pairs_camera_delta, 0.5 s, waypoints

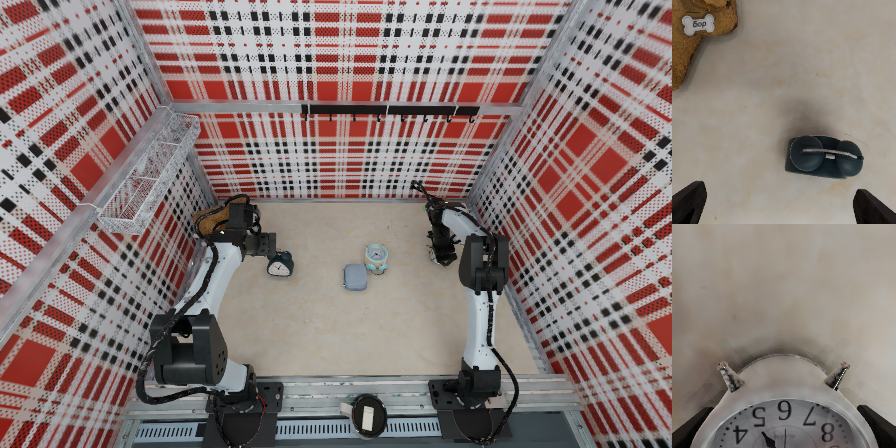R 404 113 1044, 31 63 72, 3 75 -67, 92. L -247 65 866, -3 10 99, 100 0 3, 91. Camera 888, 2 -64 -77

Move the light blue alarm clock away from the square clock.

R: position x=-12 y=-36 z=-47 rotation rx=+0.1 ry=+0.3 rz=+0.3 | L: grip=+1
